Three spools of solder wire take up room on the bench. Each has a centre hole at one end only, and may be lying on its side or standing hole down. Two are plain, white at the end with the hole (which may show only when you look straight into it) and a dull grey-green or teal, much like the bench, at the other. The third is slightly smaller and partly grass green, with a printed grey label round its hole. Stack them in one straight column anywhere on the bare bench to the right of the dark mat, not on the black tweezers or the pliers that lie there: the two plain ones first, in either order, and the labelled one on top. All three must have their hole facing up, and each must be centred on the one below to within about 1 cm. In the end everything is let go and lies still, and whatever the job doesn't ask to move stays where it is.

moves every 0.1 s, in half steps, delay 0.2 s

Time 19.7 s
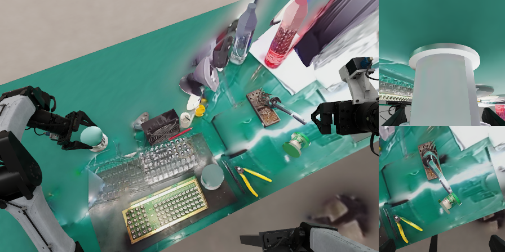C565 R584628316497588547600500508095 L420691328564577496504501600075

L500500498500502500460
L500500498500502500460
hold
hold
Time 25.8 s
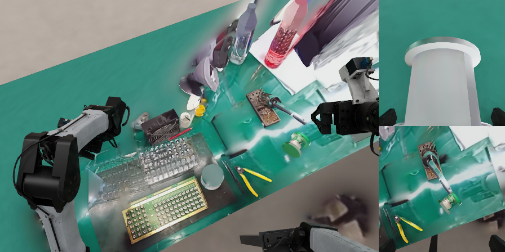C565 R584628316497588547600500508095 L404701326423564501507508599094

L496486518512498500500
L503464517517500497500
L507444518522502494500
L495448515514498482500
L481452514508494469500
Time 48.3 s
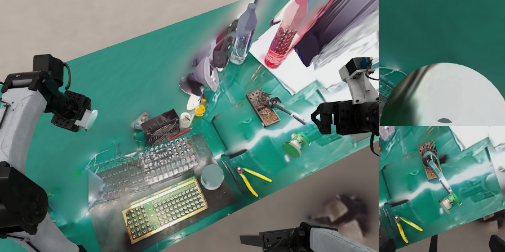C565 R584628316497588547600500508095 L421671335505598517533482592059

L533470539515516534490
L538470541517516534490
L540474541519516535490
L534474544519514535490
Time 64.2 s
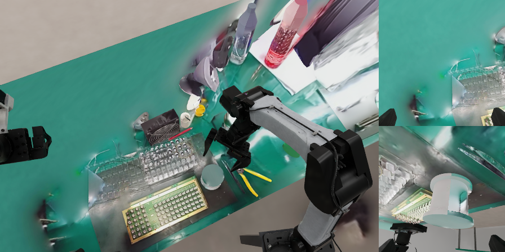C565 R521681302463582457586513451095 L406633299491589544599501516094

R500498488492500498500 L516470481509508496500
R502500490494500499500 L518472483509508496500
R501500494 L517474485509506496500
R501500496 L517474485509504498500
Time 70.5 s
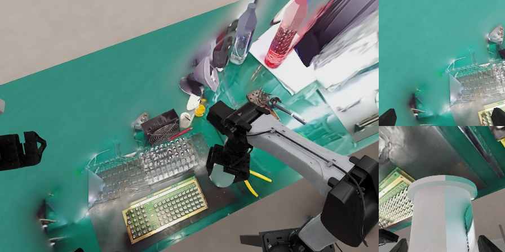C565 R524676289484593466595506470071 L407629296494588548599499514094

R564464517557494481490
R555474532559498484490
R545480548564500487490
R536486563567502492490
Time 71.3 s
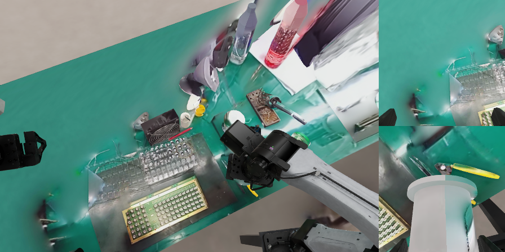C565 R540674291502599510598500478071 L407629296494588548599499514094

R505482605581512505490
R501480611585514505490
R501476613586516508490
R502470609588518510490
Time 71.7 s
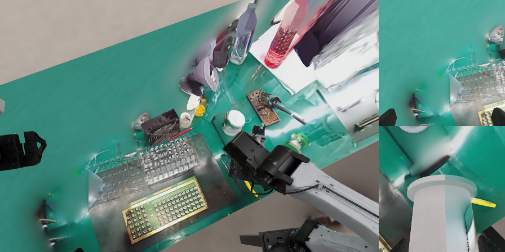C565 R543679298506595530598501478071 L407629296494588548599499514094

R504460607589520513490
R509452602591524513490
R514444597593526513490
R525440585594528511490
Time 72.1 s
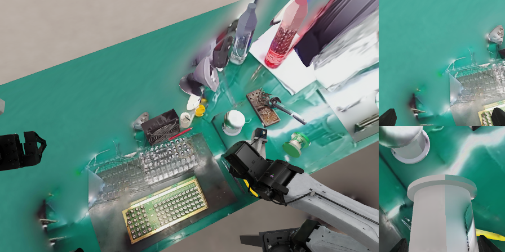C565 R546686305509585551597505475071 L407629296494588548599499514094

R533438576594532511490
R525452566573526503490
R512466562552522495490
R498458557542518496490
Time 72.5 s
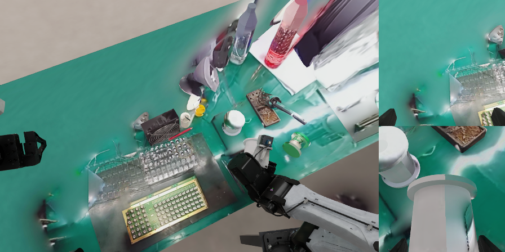C565 R552692311516569571595510469071 L407629296494588548599499514094

R496460546533514497490
R495456544533512499490
R495458546531512498490
R495462544529510496490
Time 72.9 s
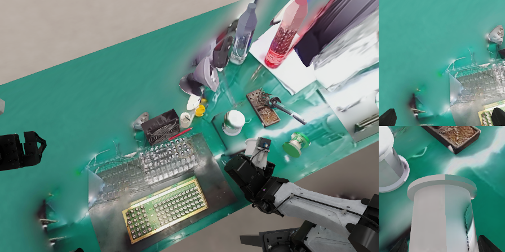C565 R553697312521568570595504468071 L407629296494588548599499514094

R493462542527510497490
R497470534523508497490
R498476528519506498490
R500480520515504499490
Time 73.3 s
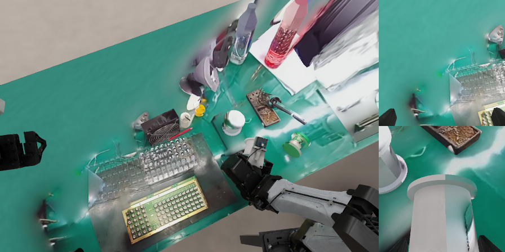C565 R553699314525566570594499466071 L407629296494588548599499514094

R501484516511502498490
R499486514511502498490
R500490510509502498490
R501496506504500499490
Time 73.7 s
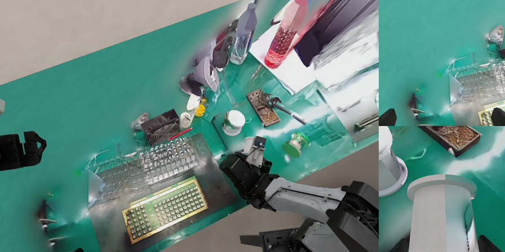C565 R553699314527565571594498466071 L407629296494588548599499514094

R504500503
R504500503
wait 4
R502498502502500500524
R502498502502500500524
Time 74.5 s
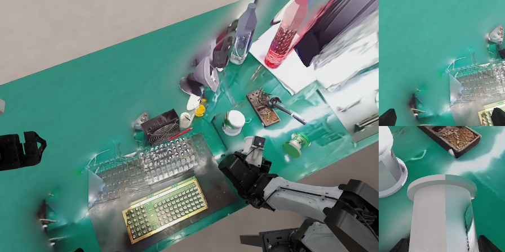C565 R553699315527565571594498466071 L407629296494588548599499514094

R502498502502500500522
R502494502
R502492502
R503492505
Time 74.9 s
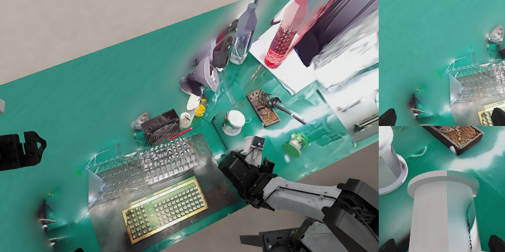C565 R552700314527566570594497467094 L407629296494588548599499514094

R497474487509494506500
R490458469512486513500
R496448469497488514500
R504448480480492510500
R517458485463498502500
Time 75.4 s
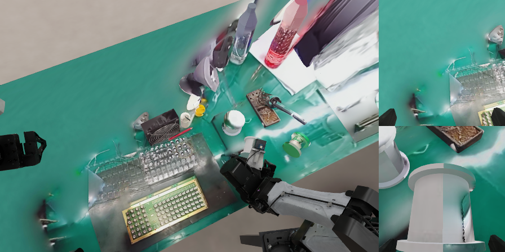C565 R552698311522566572596501471094 L407629296494588548599499514094

R528464481453502500500
R527466477451502502500
R526468475448500503500
R518468481449500508500
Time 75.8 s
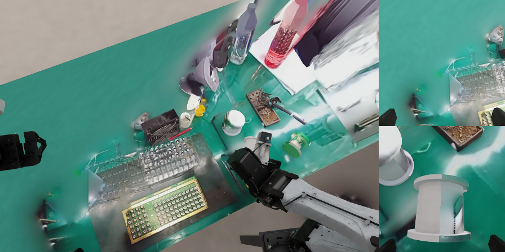C565 R553691310518578560596501471094 L407629296494588548599499514094

R513470486449500512500
R505474497450498516500
R499476504451498520500
R493476513456498526500
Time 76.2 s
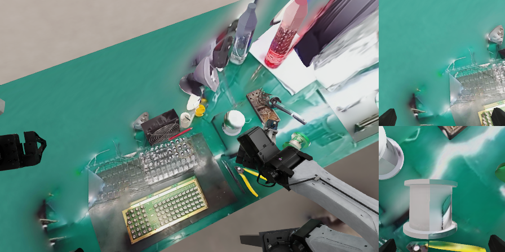C565 R555686310514591539595499468094 L407629296494588548599499514094

R490476518462498527500
R491480514471496523500
R493484513477496520500
R496486509484496517500
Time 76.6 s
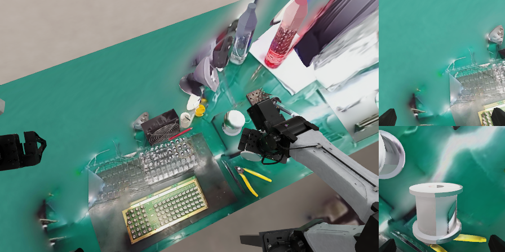C565 R554683314504598518594503466094 L407629296494588548599499514094

R497486514489498514500
R499484516493498513500
R498484518496500511500
R500484520496500511500
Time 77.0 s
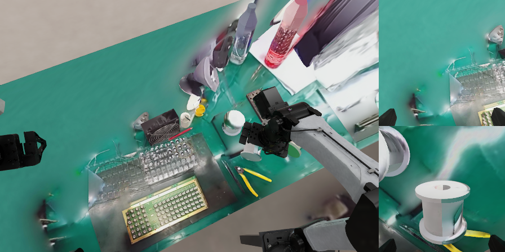C565 R553683316495600508594507465094 L407629296494588548599499514094

R500484520496500509500
R501484516498500508500
R502486509
R503486505
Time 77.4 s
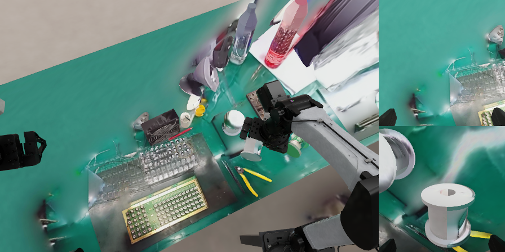C565 R553682319490599504593511464094 L407629296494588548599499514094

R503486505
R505486507
R505486507
R505486507
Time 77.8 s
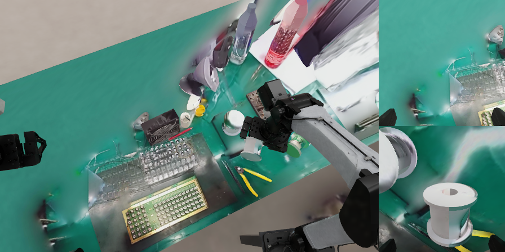C565 R553682319489599503593512465094 L407629296494588548599499514094

R505486507
R505486507
R505486507
R505486507
R505488507
R505490507
R504492503
R502494502
R502494502
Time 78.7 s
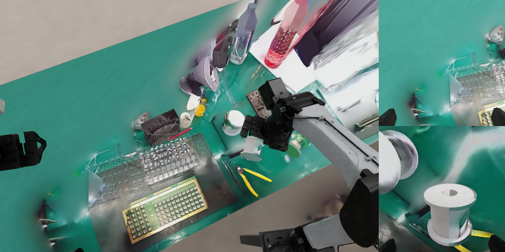C565 R553681320488599504593512465094 L407629296494588548599499514094

R502494502
R502494502
R502494502
R502494502
R502494502
R502494500
R500496500
R500496500
R500496500
R500496500
R501520496492500498500
R502544492483500494500
R500562490477500493500
R501572486473498492500
R499562485477498493500
R498540489485498495500
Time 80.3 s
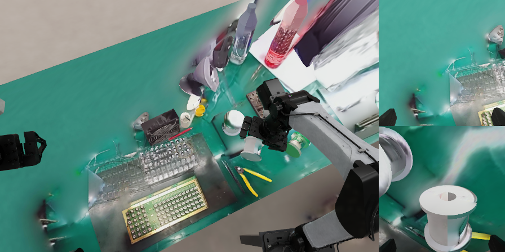C565 R553686319490599497593508464094 L407629296494588548599499514094

R498534491487498495500
R496532491489498496500
R496534489487498495500
R497536487487498495500
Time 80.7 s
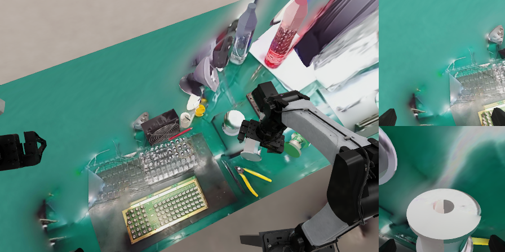C565 R554691318492599491593504464094 L407629296494588548599499514094

R499534487487498495500
R498532489487498495500
R498532489489498496500
R496528489489498496500
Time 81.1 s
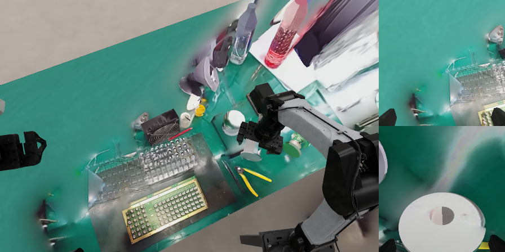C565 R554694318493599486593501464094 L407629296494588548599499514094

R499522487491498496500
R498518489492498498500
R498516489492498498500
R498516489494498499500
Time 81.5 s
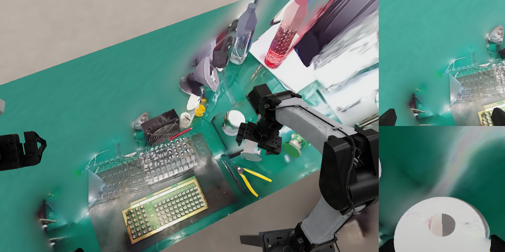C565 R554696318494599484593500464094 L407629296494588548599499514094

R496516489495498497500
R496516489493498496500
R498516489493498496500
R498516489492498498500
R499516487492498498500
R499516487493498496500
R497516487493498496500
R497516487493500496500
R499516487493500496500
R499516487493500496500
R499516487493500496500
R499516487493500496500
R499516487493500496500
R499514487494500499500
R498510489
R500506492
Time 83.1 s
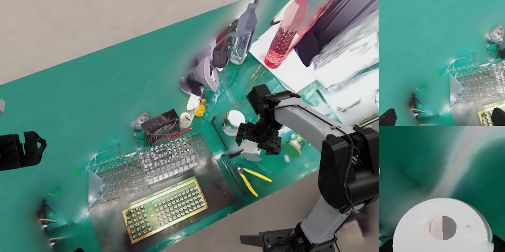C565 R554697318494598483593499464094 L407629296494588548599499514094

R500506492
R500506492
R500506492
R500506492
R499506494
R499504496
hold
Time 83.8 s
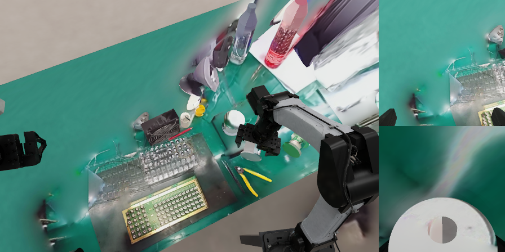C565 R554697317495598482594499465094 L407629296494588548599499514094

R500502500500500500460
R500502500500500500460
R500502500500500500460
R500502500500500500460
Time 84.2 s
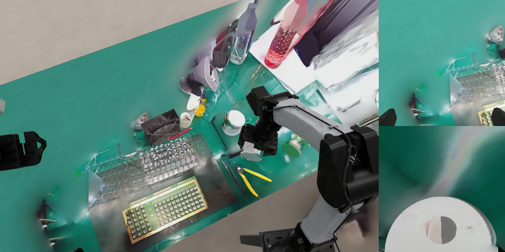C565 R553698316495598482593498464067 L407629296494588548599499514094

R502502500500500498460
R502502500500500498460
hold
hold
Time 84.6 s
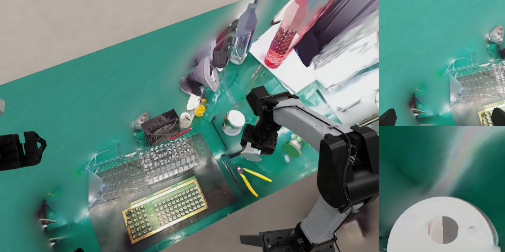C565 R553698316495598482593499464058 L407629296494588548599499514094

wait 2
R499472506510500502490
R496442509519500506490
R493410515534498513490
R491380523547496518490
R484380538554492526490
R478396546555486530490
R476420548551480531490
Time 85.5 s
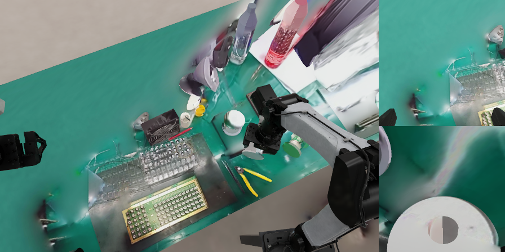C565 R553689316491599493593506465058 L407629296494588548599499514094

R473428550551476531490
R474420556557476532490
R472408564562474533490
R469402569567472532490
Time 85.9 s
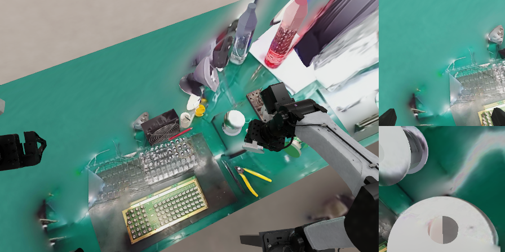C565 R551682319480597510594522475058 L407629296494588548599499514094

R466400573569470531490
R465404579572468529490
R464404582574468528490
R465404589578470527490
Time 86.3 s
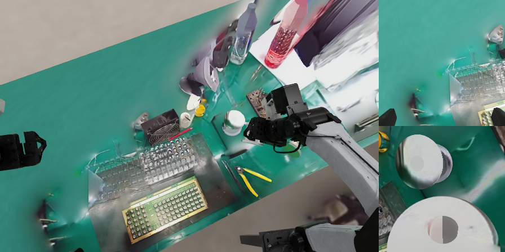C565 R549677323470592524593534489058 L407629296494588548599499514094

R464398595583470525490
R463394599585470524490
R462388602589470523490
R464386603592470521490
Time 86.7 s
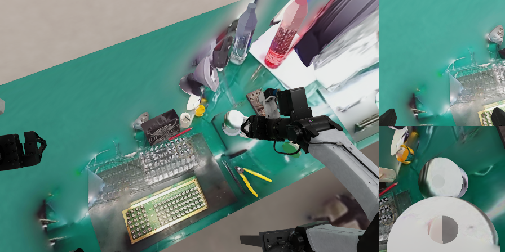C565 R547676329460584537591541506058 L407629296494588548599499514094

R465386601594472520490
R465388597594472518490
R466392593595472516490
R469394588595472514490
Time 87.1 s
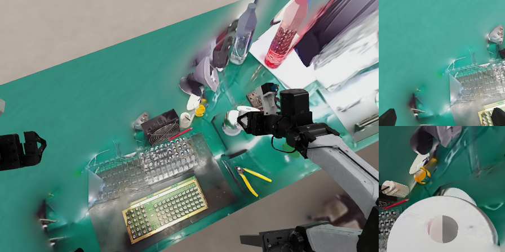C565 R544674337451570551587542525058 L407629296494588548599499514094

R471388582598474512490
R472382574602474511490
R474378566604474509490
R476372554606476510490
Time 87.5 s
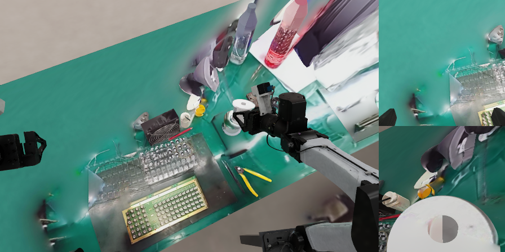C565 R541677344444557561583537541058 L407629296494588548599499514094

R481370543607476508490
R484364529609478506490
R486362518611478507490
R487362501611480505490
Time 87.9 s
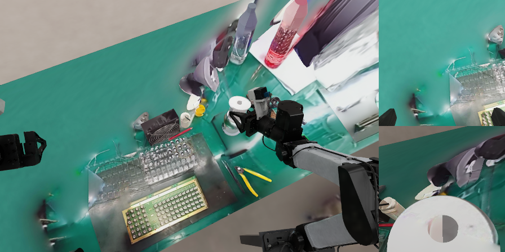C565 R538678347438538568578524558058 L407629296494588548599499514094

R489362492610480502490
R493362494597484504490
R495370503581488505490
R498382508567492504490
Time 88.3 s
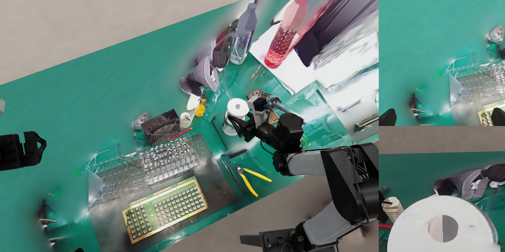C565 R537678346433523570574511567058 L407629296494588548599499514094

R502400509556494504490
R503416507549496502490
R503426507542496503490
R503428507540496502490
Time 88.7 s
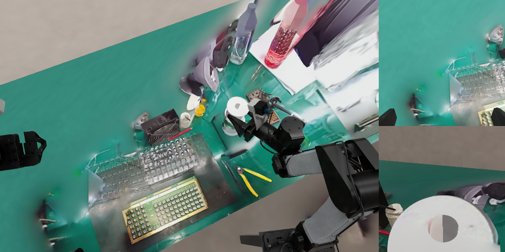C565 R536675346431514571572503570058 L407629296494588548599499514094

R502426509540496502490
R502422509542496503490
R502416509542496505490
R502412509544496505490
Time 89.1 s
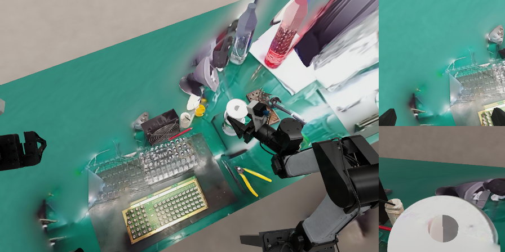C565 R536678345430516570571503570058 L407629296494588548599499514094

R504410509544496505490
R504410509544496505490
R504412509542496505490
R502412509542498505490
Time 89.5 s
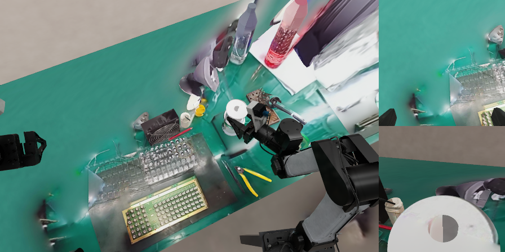C565 R536678345430515570571503570058 L407629296494588548599499514094

R502414509542498505490
R502414509542498505490
R502412511542498505490
R502412511542498505490
R502412511542498505490
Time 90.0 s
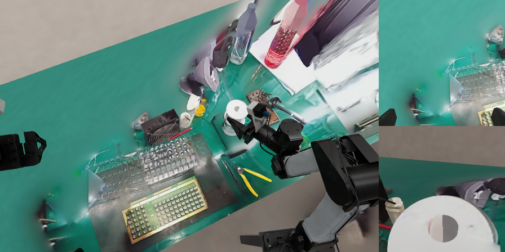C565 R536678345430515570571503570058 L407629296494588548599499514094

R502412511542498505490
R502412511542498505490
R502412511542498505490
R502414511540498504490
R502420511538498504490
R502428509532498503490
R500434508530498504490
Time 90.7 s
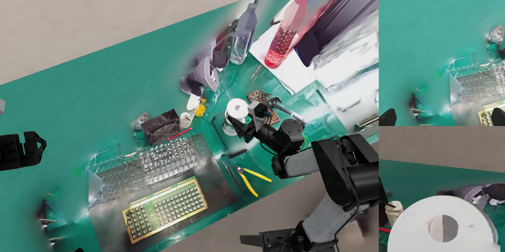C565 R536676346430512570571500571058 L407629296494588548599499514094

R500436508528498504490
R500436510528500504490
R500438510528500504490
R500438510528500504490
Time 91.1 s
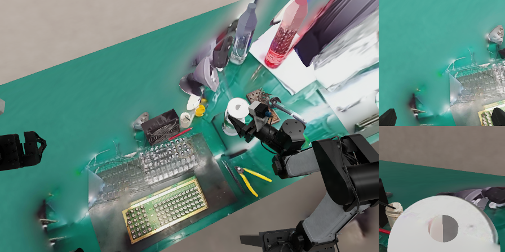C565 R536675345429511570570499571058 L407629296494588548599499514094

R500438510528500504490
R500438510526500503490
R500440510526500503490
R500440510526500503490
